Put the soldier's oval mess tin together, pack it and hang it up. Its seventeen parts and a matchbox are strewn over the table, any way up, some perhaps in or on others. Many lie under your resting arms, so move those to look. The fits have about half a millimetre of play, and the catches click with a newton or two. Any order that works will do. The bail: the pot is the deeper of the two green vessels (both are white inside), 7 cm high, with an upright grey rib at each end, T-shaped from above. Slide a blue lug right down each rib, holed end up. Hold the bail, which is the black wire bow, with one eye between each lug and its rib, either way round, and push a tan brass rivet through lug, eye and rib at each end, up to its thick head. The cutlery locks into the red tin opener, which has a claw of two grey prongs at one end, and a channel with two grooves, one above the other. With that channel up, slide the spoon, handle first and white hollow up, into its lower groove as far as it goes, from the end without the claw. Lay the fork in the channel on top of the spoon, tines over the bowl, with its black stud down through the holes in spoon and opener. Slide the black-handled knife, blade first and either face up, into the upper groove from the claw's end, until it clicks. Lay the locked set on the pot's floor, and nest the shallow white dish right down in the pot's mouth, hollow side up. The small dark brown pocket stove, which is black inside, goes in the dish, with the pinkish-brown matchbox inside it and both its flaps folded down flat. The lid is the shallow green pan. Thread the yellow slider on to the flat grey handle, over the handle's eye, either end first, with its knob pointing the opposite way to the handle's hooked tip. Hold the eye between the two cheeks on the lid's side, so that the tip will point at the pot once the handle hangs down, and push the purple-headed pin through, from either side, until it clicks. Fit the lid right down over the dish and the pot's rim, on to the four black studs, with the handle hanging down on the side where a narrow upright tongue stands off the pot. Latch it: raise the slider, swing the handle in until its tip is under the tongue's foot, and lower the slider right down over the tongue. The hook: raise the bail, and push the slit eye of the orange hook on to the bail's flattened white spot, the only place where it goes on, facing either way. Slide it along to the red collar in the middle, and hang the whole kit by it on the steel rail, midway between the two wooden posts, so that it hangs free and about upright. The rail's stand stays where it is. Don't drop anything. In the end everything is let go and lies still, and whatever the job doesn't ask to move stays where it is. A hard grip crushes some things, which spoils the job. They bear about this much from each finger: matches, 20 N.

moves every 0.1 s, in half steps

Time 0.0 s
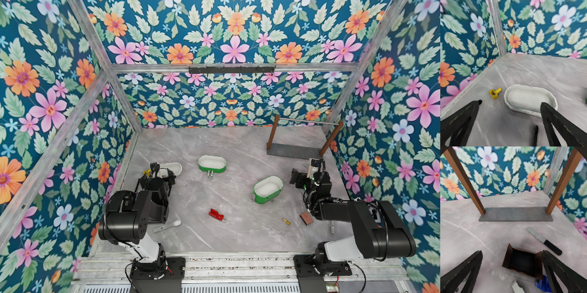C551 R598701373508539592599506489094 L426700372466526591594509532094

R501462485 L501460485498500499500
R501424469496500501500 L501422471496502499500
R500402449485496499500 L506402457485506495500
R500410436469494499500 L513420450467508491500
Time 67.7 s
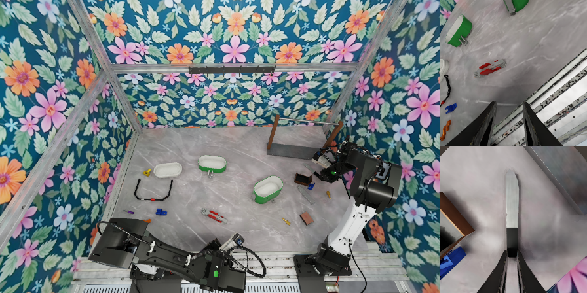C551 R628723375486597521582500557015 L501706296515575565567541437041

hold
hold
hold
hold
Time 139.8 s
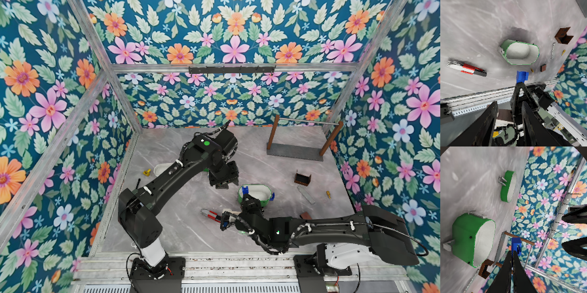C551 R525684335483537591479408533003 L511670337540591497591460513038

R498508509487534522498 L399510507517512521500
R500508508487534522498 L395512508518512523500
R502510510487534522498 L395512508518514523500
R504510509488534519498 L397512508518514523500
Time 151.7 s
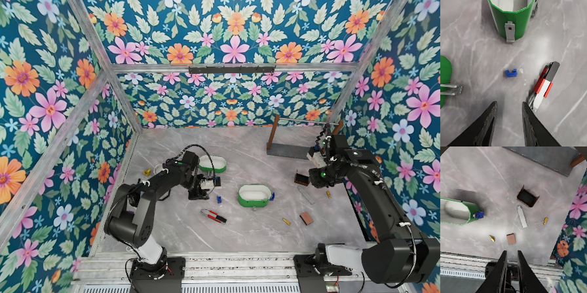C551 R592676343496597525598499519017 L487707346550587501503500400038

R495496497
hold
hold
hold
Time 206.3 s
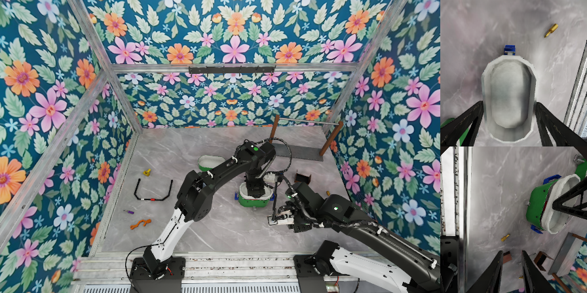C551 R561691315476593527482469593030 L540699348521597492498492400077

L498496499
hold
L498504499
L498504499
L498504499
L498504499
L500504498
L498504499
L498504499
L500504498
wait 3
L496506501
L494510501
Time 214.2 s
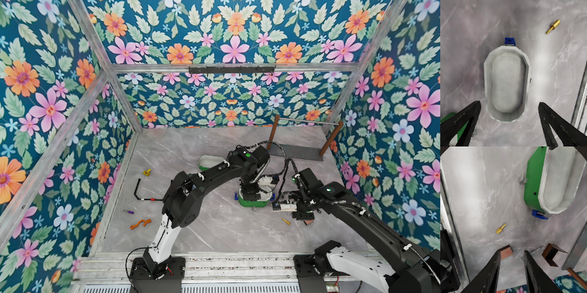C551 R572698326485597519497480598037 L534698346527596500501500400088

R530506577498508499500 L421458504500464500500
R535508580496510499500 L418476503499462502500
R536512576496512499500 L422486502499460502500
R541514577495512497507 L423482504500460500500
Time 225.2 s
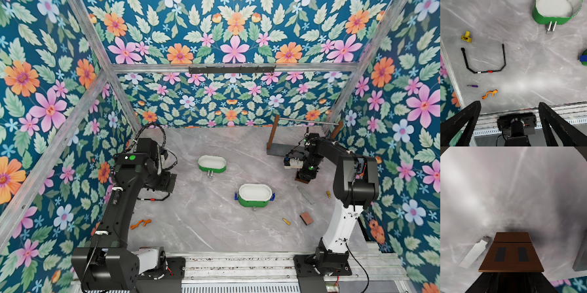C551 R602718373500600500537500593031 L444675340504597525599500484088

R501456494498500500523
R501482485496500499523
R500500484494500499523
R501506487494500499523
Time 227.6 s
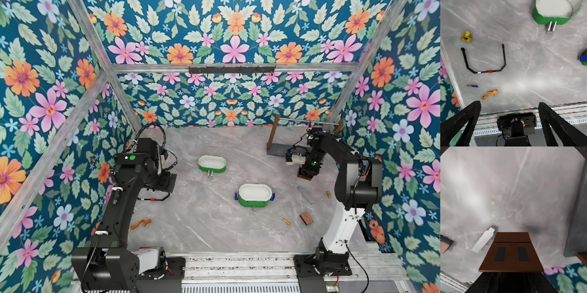C551 R601707372500600500536500593031 L444675340504597525599500484088

R420438463500486500523
R435456470500490500523
R439466467496492501523
R438472461496494501523
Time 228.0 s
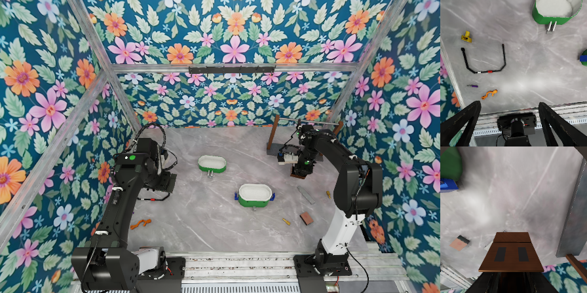C551 R590701369500600501528499596031 L444675340504597525599500484088

R424468456496492501523
R436470464498494500523
R436470464498494500523
R436474464498494500523
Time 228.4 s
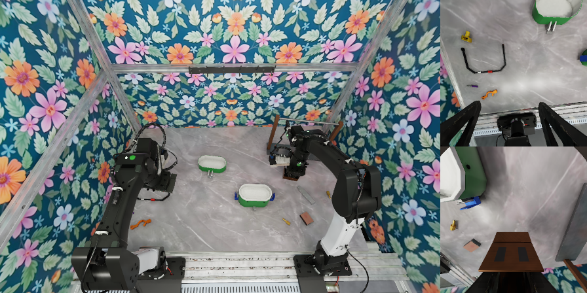C551 R580697364500600501523499597031 L444675340504597525599500484088

R424474458498492500523
R437478466498494500523
R436480464498494500523
R434484464498494500523
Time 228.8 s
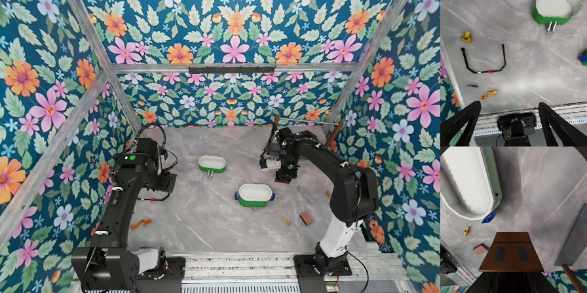C551 R569696360500600500517500599031 L444675340504597525599500484088

R423484460500492500523
R437484467500494500523
R437484469500494502523
R435486470502496501523
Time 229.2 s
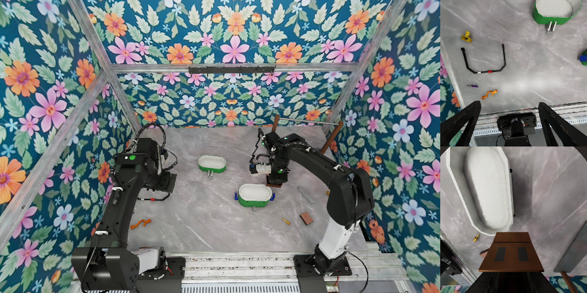C551 R558696355500600499511501599031 L444675340504597525599500484088

R425488468502494501523
R434488474502494501523
R442492481502496501523
R449496485502498501523
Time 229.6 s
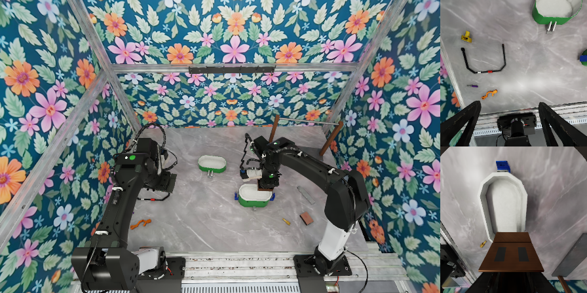C551 R549695350500600500506500600031 L444675340504597525599500484088

R452500487500496502523
R452504487500496502523
R457506492500496500523
R462506496500498500523
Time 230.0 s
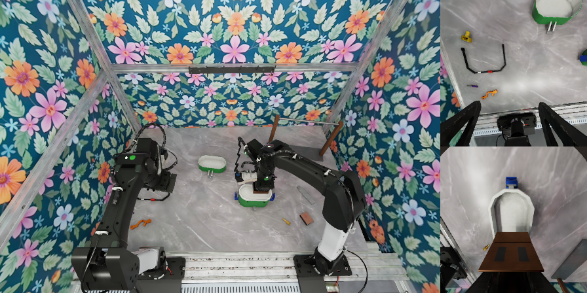C551 R543696348500600499503501600031 L444675340504597525599500484088

R467502499500500502523
R478506501500500502523
R482512502500500502523
R484516504500500502523
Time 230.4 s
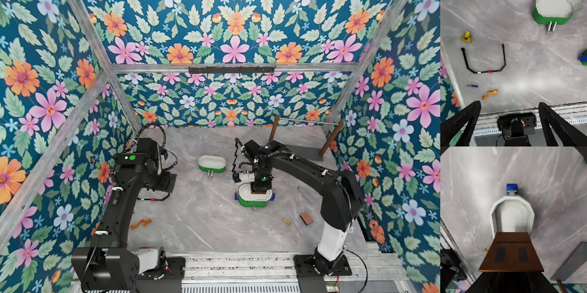C551 R541696348500600500502500600031 L444675340504597525599500484088

R486522501500500500523
R487522497498500500523
R491520496498500499523
R491516496498500499523
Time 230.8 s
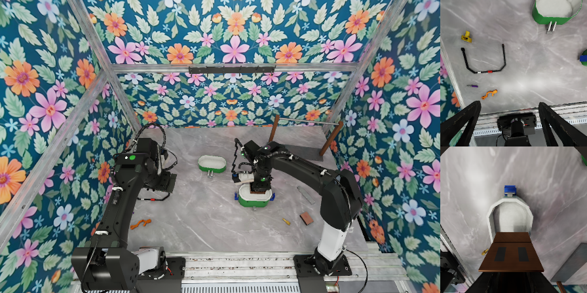C551 R541697348499600501503499600031 L444675340504597525599500484088

R490512494498500499523
R490512494498500499523
R490512494498500499523
R493510496498500499523
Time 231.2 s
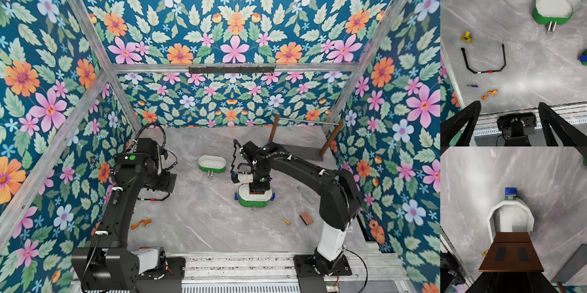C551 R540698348499600500503500600031 L444675340504597525599500484088

R497506497498500499523
R500502498500500500523
R500500500500500500523
R500500500500500500523
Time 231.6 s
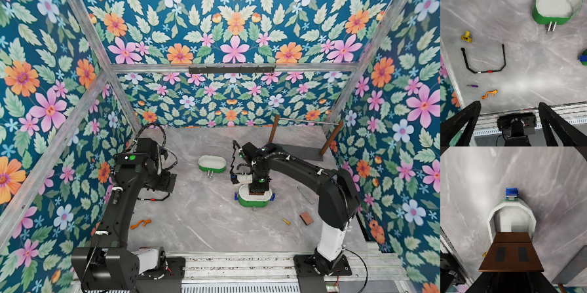C551 R540699348500600500503500600031 L444675340504597525599500484088

R500498500500500502523
R500498500500500500523
R498508499500500502523
R498518499499500502523
R500526498499502502523
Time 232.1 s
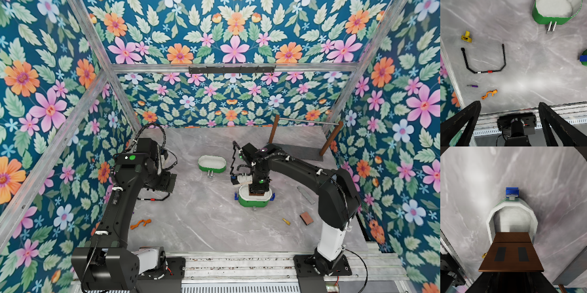C551 R540701347500600499503501600031 L444675340504597525599500484088

R498528500499502502523
R497520503499502502523
R495520503499502502523
R496518501499502502523
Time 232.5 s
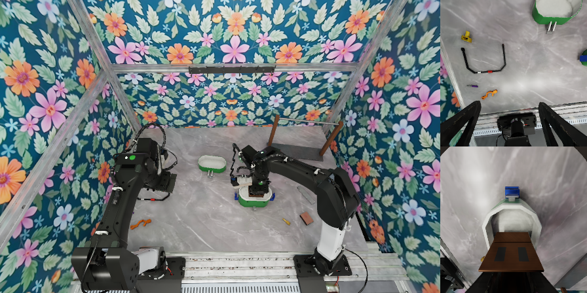C551 R540704347500600499503501600031 L444675340504597525599500484088

R498516500499502502523
R498516499499500502523
R496516501499500502523
R496518501499500502523
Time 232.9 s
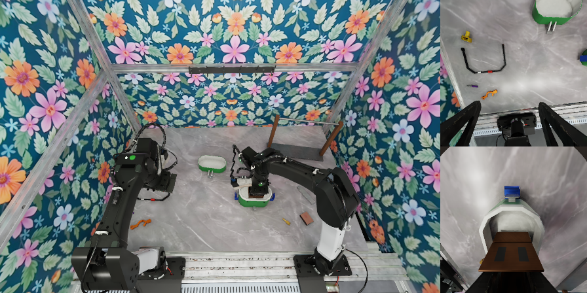C551 R540706347500600499504501600031 L444675340504597525599500484088

R496520501499500502523
R498516500499500502523
R498510499499500502523
R498508499497500503523
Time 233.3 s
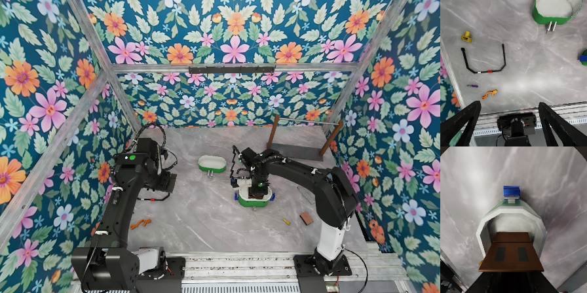C551 R540707347500600499504501600031 L444675340504597525599500484088

R500508498496500501523
R499508496496500501523
R500508498496500501523
R498508499497500503523
R498508499497500503523
R498508499499500502488
R498508499497500503488
R500508498496500501490
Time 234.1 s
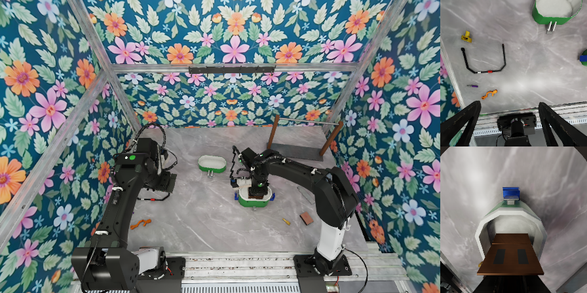C551 R540708347499600499504501600021 L444675340504597525599500484088

R500504498
hold
hold
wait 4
R500472500
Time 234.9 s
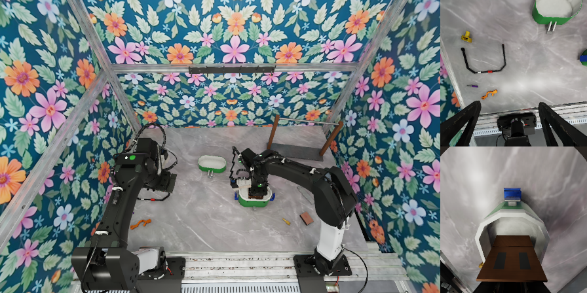C551 R540708347499600498504502600021 L444675340504597525599500484088

R500448498
R502422500
R505408497502502501500
R537404481502516501509
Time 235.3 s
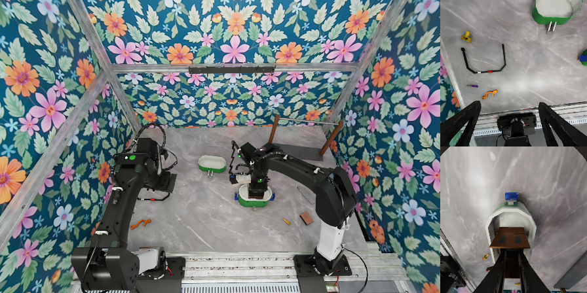C551 R539700348498600498504502600023 L444675340504597525599500484088

R564402467505530505509
R587418459508544506509
R594444455508550508500
R570474465505540505500
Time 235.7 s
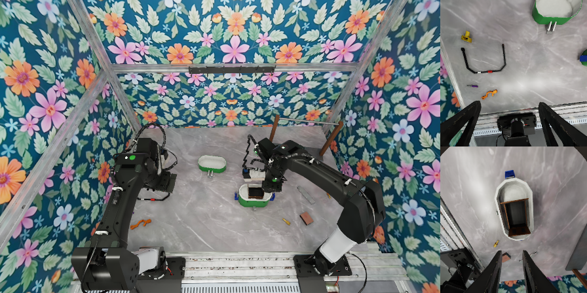C551 R550688342495600502523500597033 L444675340504597525599500484088

R563488469505540505500
R563490473508544506500
R555490479508536506500
R559482482512540509500
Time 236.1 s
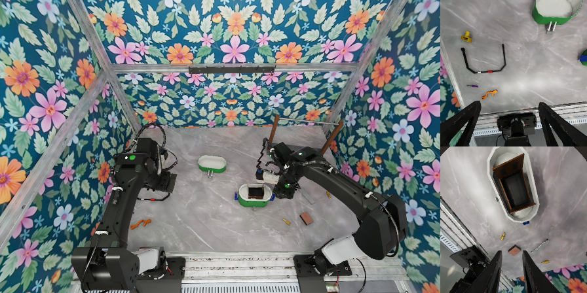C551 R560688337494600503541500591033 L444675340504597525599500484088

R563484479512542509500
R555490481510536508500
R557486481512538507506
R562488477512540509506
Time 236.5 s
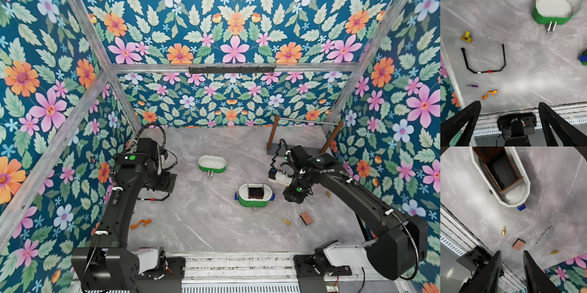C551 R570687333491599508558499582037 L444675340504597525599500484088

R553492479510534508500
R559490478512536507500
R562494475510540508500
R554500477508534506500
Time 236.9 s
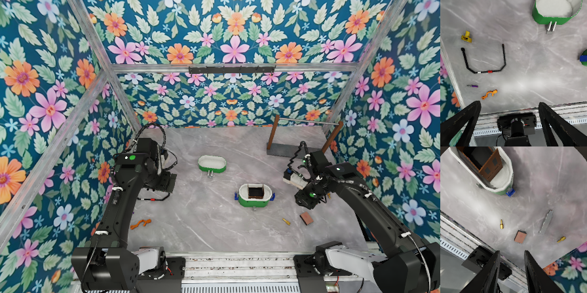C551 R579686329489599513571499570038 L444675340504597525599500484088

R556510477510534506506
R556526477510534506506
R552530478507532504500
R542542488511524504505
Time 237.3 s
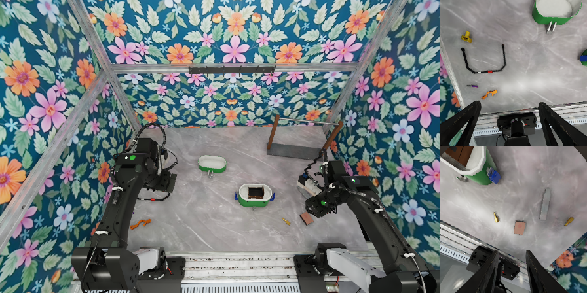C551 R589690323489598516585501552045 L444675340504597525599500484088

R531556499513516503505
R529570501513514503500
R525552509515510501500
R519540518516506500505
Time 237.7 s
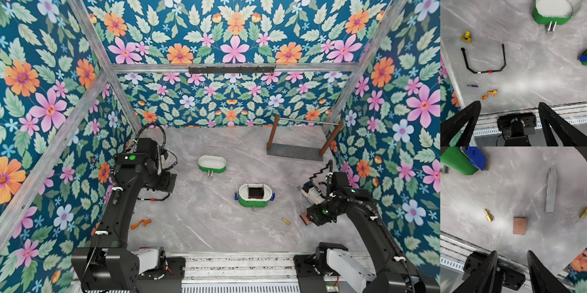C551 R593701320488598516590504544049 L444675340504597525599500484088

R513534522518502498505
R512536518516502498500
R512530518514502497500
R513522520514502497500
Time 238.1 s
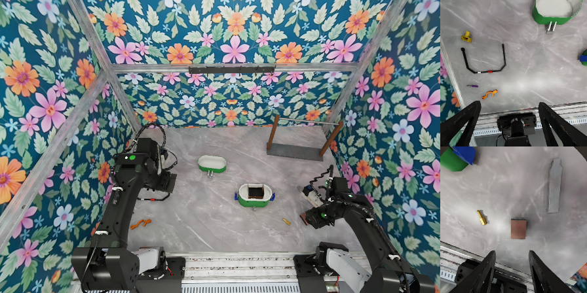C551 R594708320488598518591503542053 L444675340504597525599500484088

R511516520514500497500
R510516516512500497500
R509516512510500498500
R509516512510502498500
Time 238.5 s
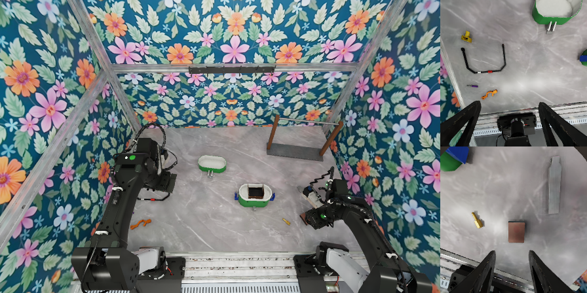C551 R595711320488597520591503541053 L444675340504597525599500484088

R509518510510502498500
R509512510509500496500
R507506511509500496500
R507500513509500496500
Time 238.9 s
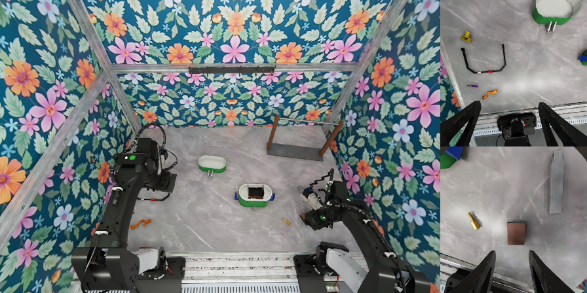C551 R595713320488597520592503540053 L444675340504597525599500484088

R507500513507500496500
R507500511507500496500
R506500509507500496500
R506500507505500497500
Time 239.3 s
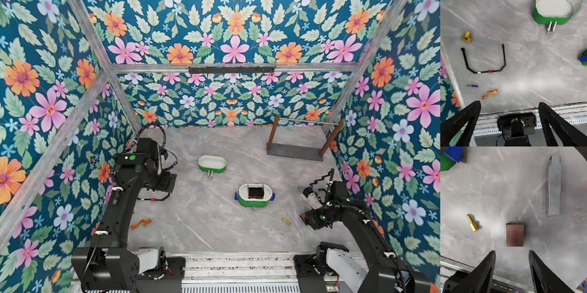C551 R596713321488597522592502540053 L444675340504597525599500484088

R505498505
R505498503
R504498501
hold
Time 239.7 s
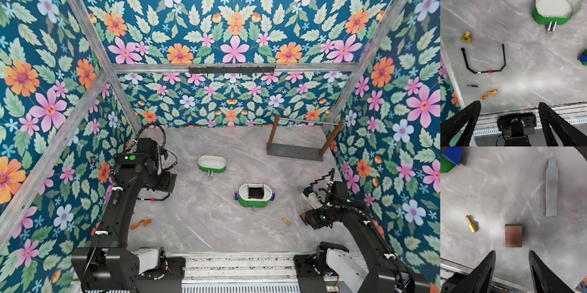C551 R596712322489597524591501540053 L444675340504597525599500484088

hold
hold
hold
hold
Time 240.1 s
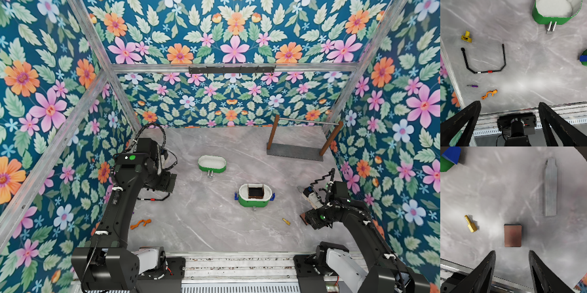C551 R596712321490597524592500540053 L444675340504597525599500484088

R499512504
R498522509
R496532511
R497532513502498500500
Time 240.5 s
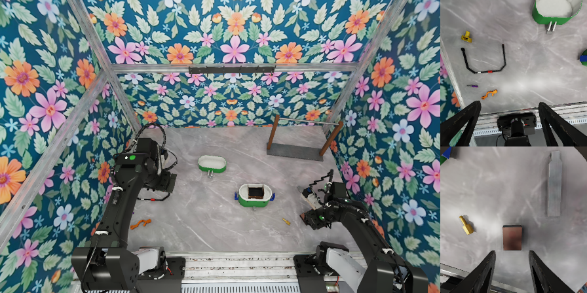C551 R597716322490597522592500540053 L444675340504597525599500484088

R497526515
R496516517
R495514515
R495516514
